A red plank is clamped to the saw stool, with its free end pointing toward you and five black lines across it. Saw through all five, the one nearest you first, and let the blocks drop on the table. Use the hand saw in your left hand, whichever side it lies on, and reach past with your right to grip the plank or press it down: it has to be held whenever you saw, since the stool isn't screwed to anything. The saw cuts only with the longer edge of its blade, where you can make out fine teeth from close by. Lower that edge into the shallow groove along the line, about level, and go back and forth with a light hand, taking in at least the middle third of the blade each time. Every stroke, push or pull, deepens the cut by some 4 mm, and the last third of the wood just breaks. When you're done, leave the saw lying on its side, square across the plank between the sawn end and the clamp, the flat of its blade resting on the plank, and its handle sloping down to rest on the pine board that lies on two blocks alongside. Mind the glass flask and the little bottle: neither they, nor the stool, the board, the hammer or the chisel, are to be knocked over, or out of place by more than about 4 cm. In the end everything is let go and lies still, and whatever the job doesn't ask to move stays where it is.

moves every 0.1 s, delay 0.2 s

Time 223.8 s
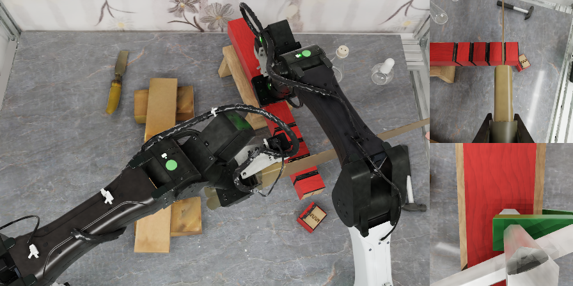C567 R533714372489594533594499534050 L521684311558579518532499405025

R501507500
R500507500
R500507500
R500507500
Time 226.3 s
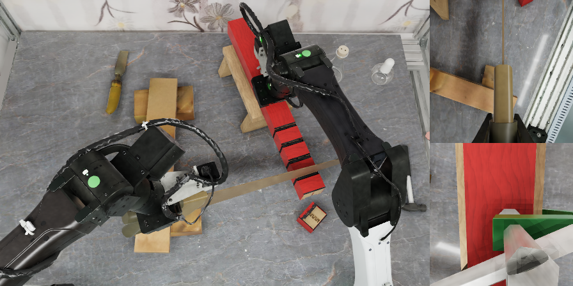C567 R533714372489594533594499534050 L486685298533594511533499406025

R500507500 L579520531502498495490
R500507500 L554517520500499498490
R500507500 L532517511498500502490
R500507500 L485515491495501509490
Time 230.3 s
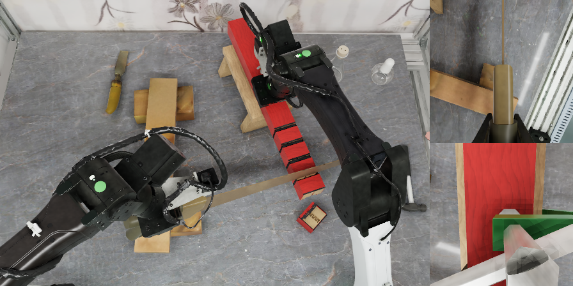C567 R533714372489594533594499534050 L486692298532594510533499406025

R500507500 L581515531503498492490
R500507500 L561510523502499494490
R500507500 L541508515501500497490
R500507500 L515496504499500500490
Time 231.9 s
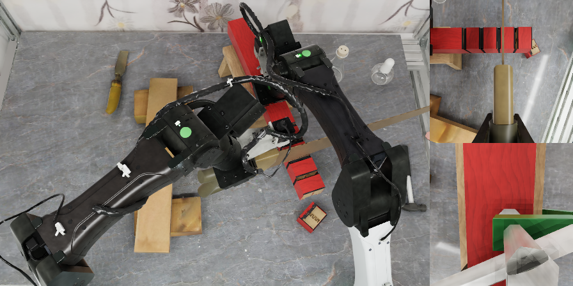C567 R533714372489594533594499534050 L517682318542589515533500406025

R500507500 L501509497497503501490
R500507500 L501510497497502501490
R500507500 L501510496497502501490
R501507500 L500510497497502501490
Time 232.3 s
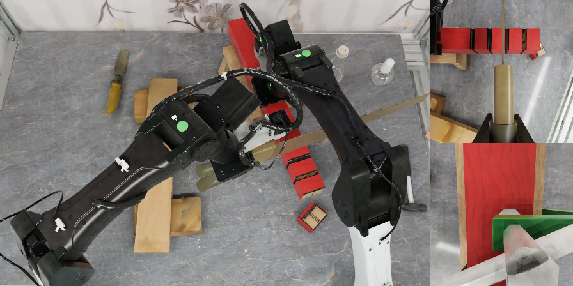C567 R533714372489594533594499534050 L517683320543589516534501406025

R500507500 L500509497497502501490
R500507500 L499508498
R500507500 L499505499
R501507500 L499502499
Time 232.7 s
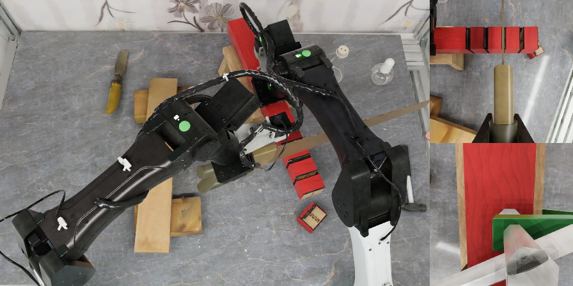C567 R533714372489594533594499534050 L517684320543589514532499405025

R500507500
R500507500
R500507500
R500507500 L491500489497497508490
R500507500 L483501478494494516490
R500507500 L498499476498495510490
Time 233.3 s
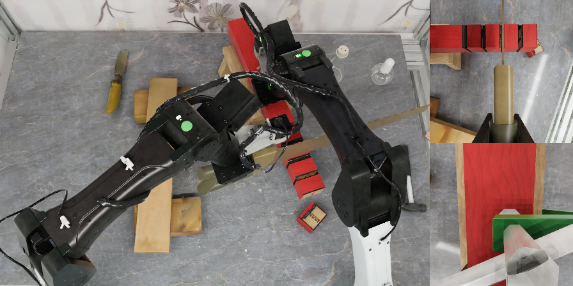C567 R533714372489594533594499534050 L517685319542590512531498405025

R500507500 L515495478504496500490
R500507500 L513502484505498497490
R501507500 L505507491505498497490
R501507500 L499505500506498496490
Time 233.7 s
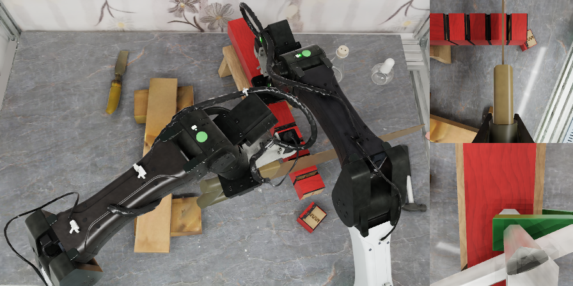C567 R533714372489594533594499534050 L519687313536593509532497405025

R500507500 L499507503506498496490
R500507500 L497510503505498497490
R500507500 L495510502504499498490
R500507500 L467507489499499508490
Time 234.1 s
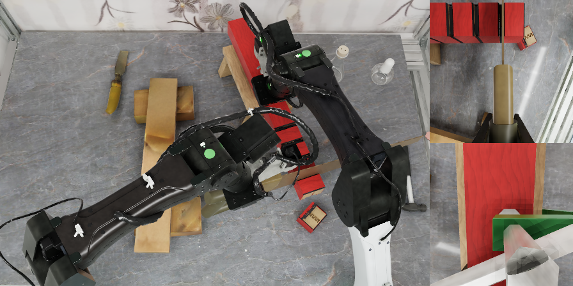C567 R533714372489594533594499534050 L520697310536593509532497405025

R500507500 L440505477494500517490
R500507500 L420492467493501520490
R500507500 L407482464494501520490
R500507500 L406475465496501515490
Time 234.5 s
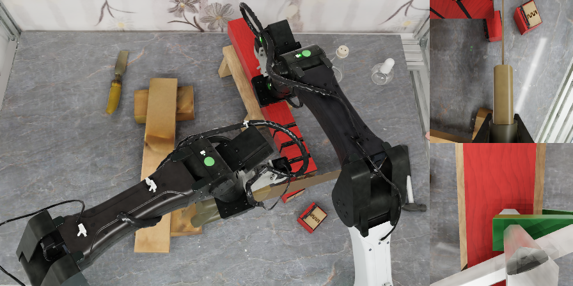C567 R533714372489594533594499534050 L516704307530595505531496405025

R500507500 L410474466497502511490
R500507500 L433477477500501504490
R500507500 L454482487503500499490
R500507500 L494489503505498496490
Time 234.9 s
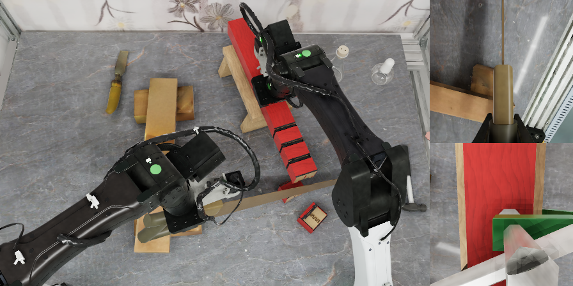C567 R533714372489594533594499534050 L489698297518598500532494405025

R500507500 L524495516506496494490
R500507500 L551503525506496493490
R501507500 L568506531506496493490
R501507500 L576506532506497491490
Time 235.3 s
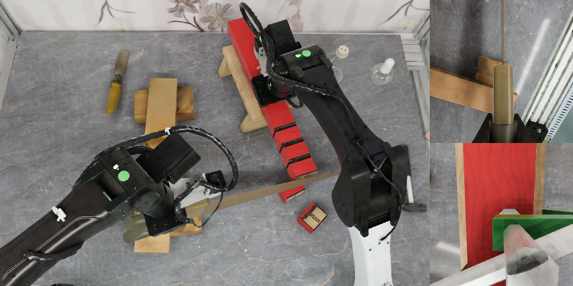C567 R533714372489594533594499534050 L486696298522597504533497406025

R500507500 L576505532507497490490
R500507500 L555505523505497494490
R500507500 L536506515503497499490
R500507500 L493502497498498508490
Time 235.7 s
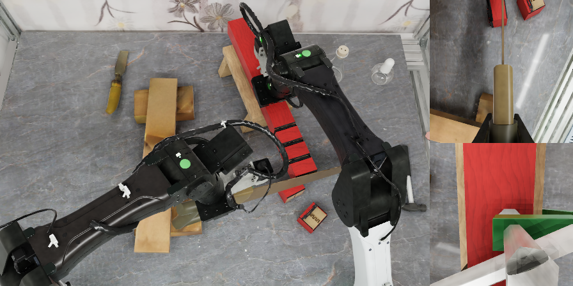C567 R533714372489594533594499534050 L507701305528596506532497405025

R500507500 L459499483495499516490
R500507500 L432490473494500518490
R500507500 L416483466494501518490
R500507500 L408474465495502515490
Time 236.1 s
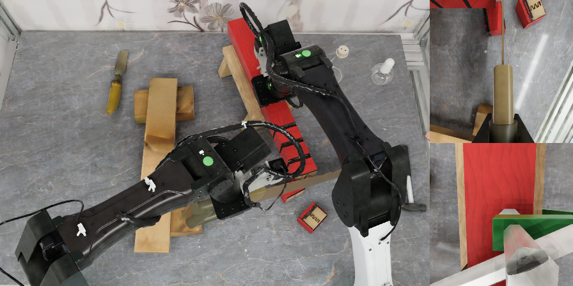C567 R533714372489594533594499534050 L514705306527596505532496405025

R500507500 L409470466497502512490
R501507500 L432474477500501505490
R501507500 L452480486503500500490
R500507500 L490489502505498497490
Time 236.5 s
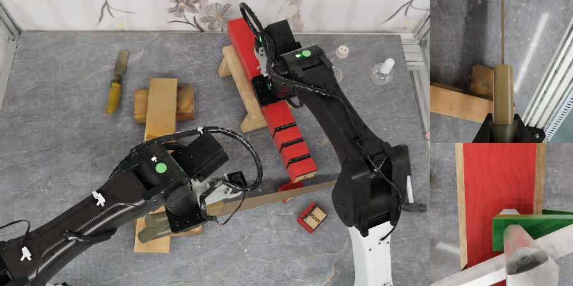C567 R533714372489594533594499534050 L489699297516599499532494405025

R500507500 L521495515506496495490
R500507500 L549503525506496494490
R500507500 L566506530506496494490
R500507500 L574506532506497492490
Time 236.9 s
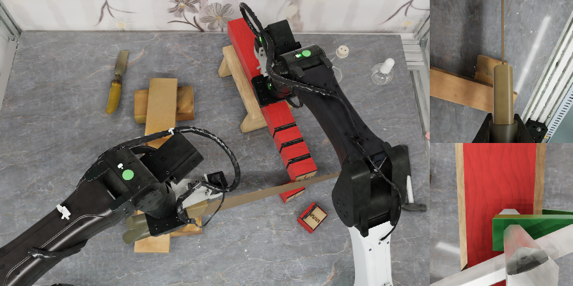C567 R533714372489594533594499534050 L486696297520598503533496406025

R500507500 L574504532507497491490
R500507500 L558501525506497493490
R500507500 L544498518505498494490
R500507500 L518487506502498499490
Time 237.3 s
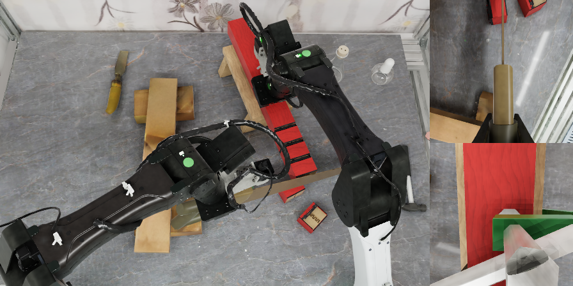C567 R533714372489594533594499534050 L509702306527596506532497405025

R500507500 L499476498499498504490
R500507500 L490462494498498505490
R500507500 L485455491497498507490
R501507500 L487460494498499506490
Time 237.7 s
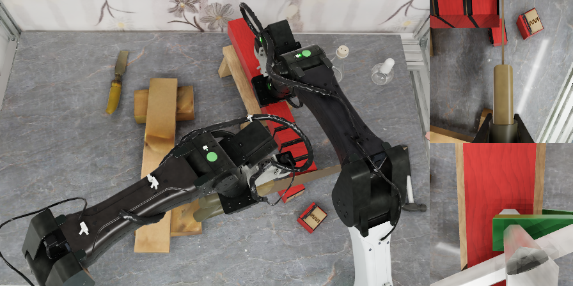C567 R533714372489594533594499534050 L517701309530595508532498405025

R501507500 L489468498499499505490
R500507500 L493484510500501502490
R500507500 L497494522502504498490
R500507500 L493505528501501499490
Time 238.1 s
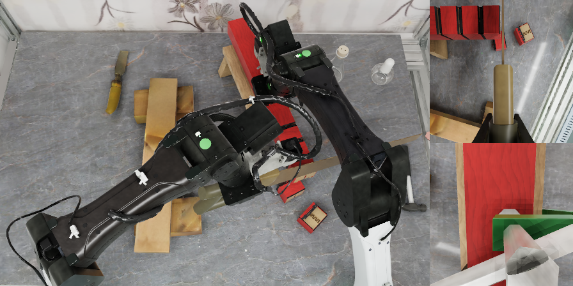C567 R533714372489594533594499534050 L518686309531595509531498405025

R500507500 L488509532501497500490
R500507500 L491506521501497501490
R500507500 L495502510
R500507500 L498500502
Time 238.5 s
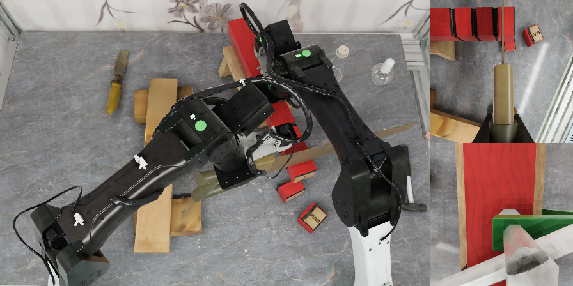C567 R533714372489594533594499534050 L516687317532594509532498405025

R500507500 L499500499
R500507500
R500507500
R501507500
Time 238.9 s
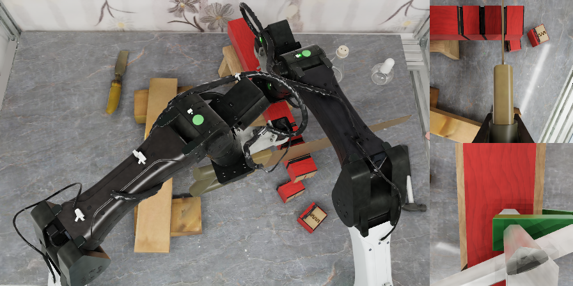C567 R533714372489594533594499534050 L515688319532594509533498406025

R501507500
R500507500
R500507500
R500507500 L500498500
R500507500 L500498500
R500507500
R500507500
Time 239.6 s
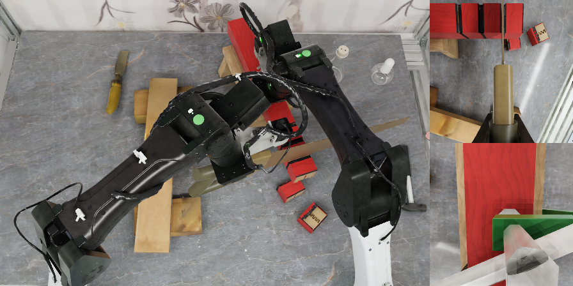C567 R533714372489594533594499534050 L515688319531595509533498406025

R500507500
R500507500 L502505503501500499490
R500507500 L505512505502499499490
R500507500 L498523500499499503506
R500507500 L489532494496499508500
R500507500 L486528492495499508514
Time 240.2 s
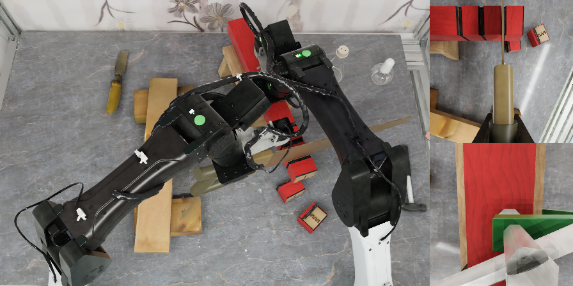C567 R533714372489594533594499534050 L516689319532594509532498405025

R500507500 L485524492495498508500
R500507500 L499511500501499495495
R500507500 L511503507506499485487
R500507500 L514496508509499476493
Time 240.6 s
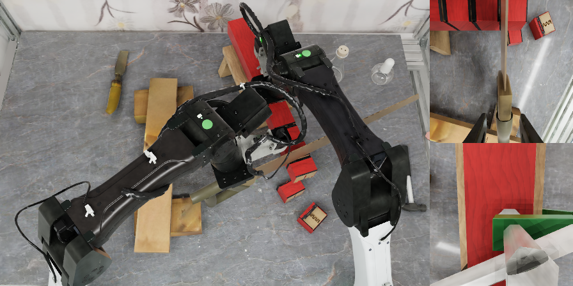C567 R533714372489594533594499534050 L514696318527596506532497405037

R500507500 L518488508511499470500
R501507500 L508491505508498474500
R501507500 L501496503505497481500
R500507500 L495504499500497491475
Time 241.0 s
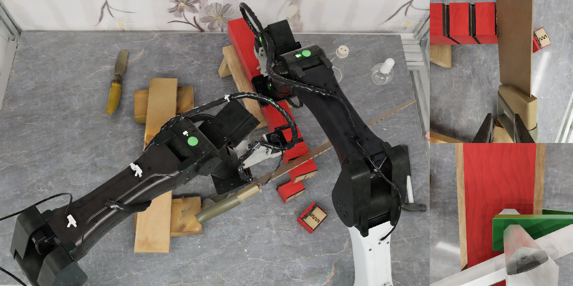C567 R533714372489594533594499534050 L517698318542590512531498405025

R500507500 L489511495496498499475
R500507500 L497500499498499496491
R500507500 L504488504502500492500
R500507500 L501480500501500495500
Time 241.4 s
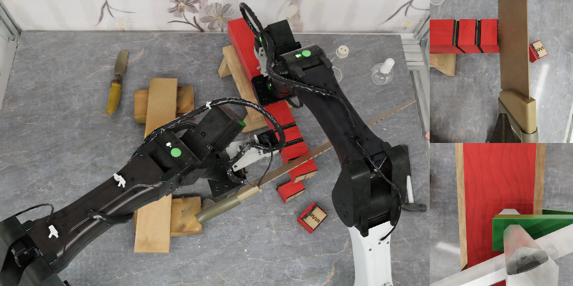C567 R533714372489594533594499534050 L517697318553583517532499405000

R500507500 L496474496499500498500
R501507500 L496470498499499499500
R500507500 L499471500500499498500
R500507500 L497486498
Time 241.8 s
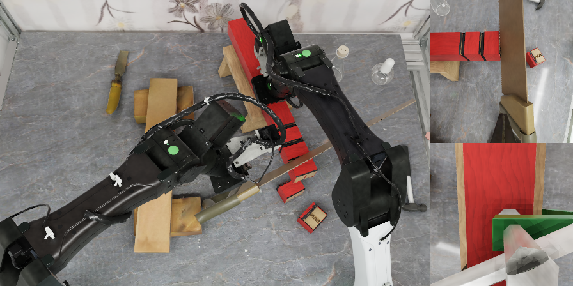C567 R533714372489594533594499534050 L519691319557580518531500405000

R500507500 L495500497497499502500
R500507500 L493508496496499503500
R500507500 L494508497496499502500
R500507500 L495507498496499502500
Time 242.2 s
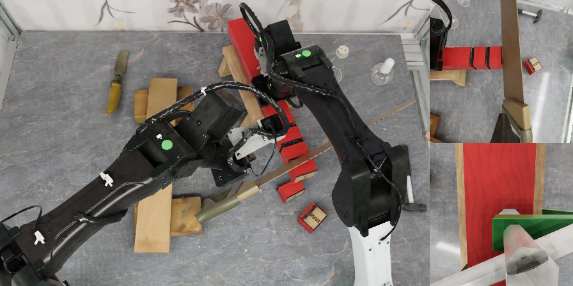C567 R533714372489594533594499534050 L520683320559578520531501405000

R500507500 L495507498497499502500
R500507500 L496506498497499501500
R500507500 L497505499
R500507500 L498505499
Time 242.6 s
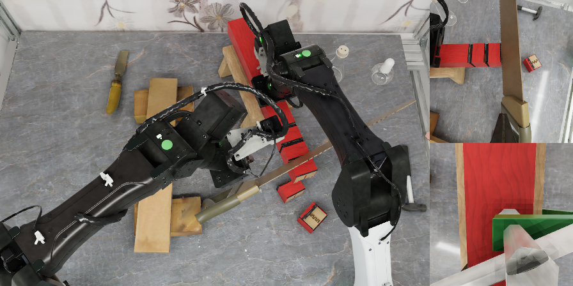C567 R533714372489594533594499534050 L519684320558579520531501405000

R500507500 L498505499
R500507500 L498505499
R500507500 L498504499
R500507500 L499502500
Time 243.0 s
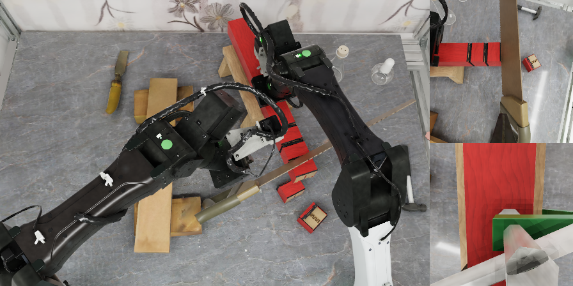C567 R533714372489594533594499534050 L519684319558579519532499405000

R501507500
R501507500
R500507500
R500507500 L503496504505499497530
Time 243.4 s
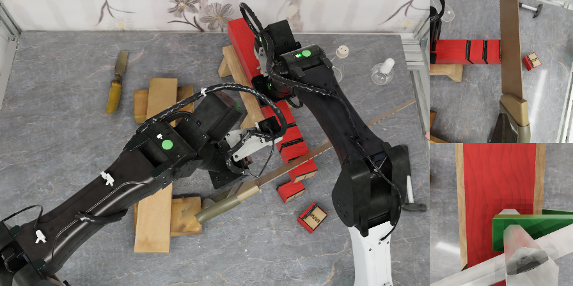C567 R533714372489594533594499534050 L518686319557580518532498405000

R500507500 L505493507510498493530
R500507500 L504488506518495487540
R500507500 L504480506526492482531
R500507500 L499475501533489477521
R500507500 L499471497538488474506
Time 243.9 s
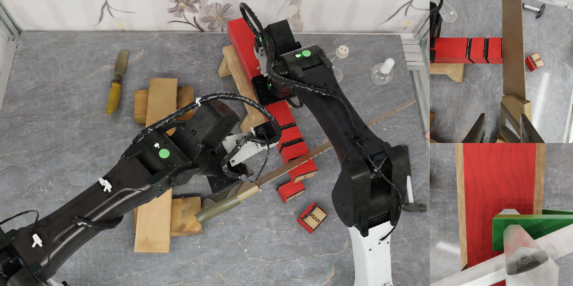C567 R533714372489594533594499534050 L517689319560577523534502406046

R500507500 L496476495539487473500
R500507500 L496476496539486471500
R500507500 L496484496535487474500
R500507500 L496491494531488476500
